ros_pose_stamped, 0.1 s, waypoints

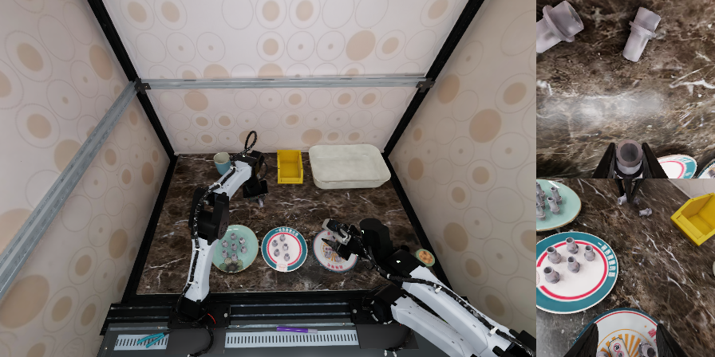R 221 -142 143, 59 58 -57, 79 -57 23, 47. L 417 98 67, -2 -24 -97, 9 -97 24, 22. Camera -107 76 877, 62 -1 -78, -2 -100 0
right_pose: {position: {x: 0.2206, y: -0.1416, z: 0.1433}, orientation: {x: -0.763, y: -0.448, z: -0.451, w: 0.113}}
right_gripper: {position: 0.0472}
left_pose: {position: {x: 0.4172, y: 0.0982, z: 0.0668}, orientation: {x: 0.991, y: 0.045, z: -0.016, w: 0.122}}
left_gripper: {position: 0.0216}

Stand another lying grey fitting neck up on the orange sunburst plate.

right_pose: {position: {x: 0.2908, y: -0.0649, z: 0.1693}, orientation: {x: -0.718, y: -0.425, z: -0.535, w: 0.132}}
right_gripper: {position: 0.0476}
left_pose: {position: {x: 0.3586, y: 0.0189, z: 0.1140}, orientation: {x: 0.892, y: 0.301, z: -0.219, w: 0.257}}
left_gripper: {position: 0.0152}
